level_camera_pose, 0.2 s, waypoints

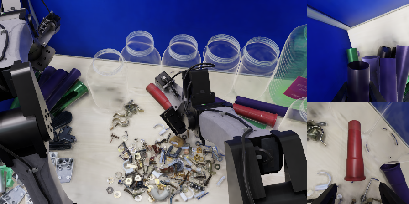R 68 752 452, -20 80 56, 77 -23 60, 69. L -317 690 570, -17 91 39, 87 32 -38, 30. Camera 811, 0 85 53, 100 0 0
R517688363480580556577477560069 L421672392483591539587532462030

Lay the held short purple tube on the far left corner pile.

R514693366474584548578488562069 L420676393482591538587533462000
